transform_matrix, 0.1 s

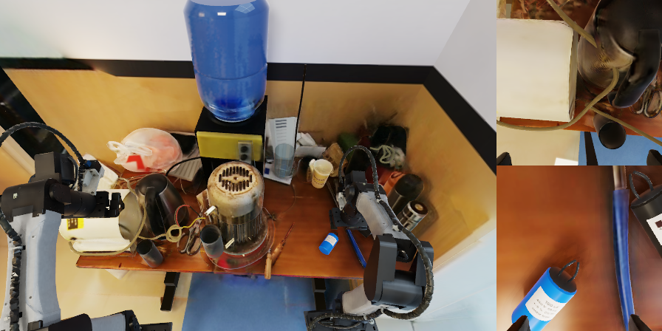R 271 -377 93, 12 -6 -99, -11 -99 5, 68. L 275 351 301, 48 0 -88, -2 -100 -2, 93. Camera -124 -32 879, 67 -3 -74, -7 -100 -1
right matrix: 0.987 -0.106 0.120 0.271 -0.100 -0.993 -0.059 -0.377 0.125 0.046 -0.991 0.093; gripper: 0.068
left matrix: 0.875 -0.023 0.483 0.275 -0.028 -1.000 0.004 0.351 0.483 -0.018 -0.876 0.301; gripper: 0.093

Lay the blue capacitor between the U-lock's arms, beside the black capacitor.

right matrix: 0.913 -0.397 0.092 0.252 -0.386 -0.915 -0.119 -0.357 0.131 0.073 -0.989 0.096
left matrix: 0.875 -0.023 0.483 0.275 -0.028 -1.000 0.004 0.351 0.483 -0.017 -0.876 0.301
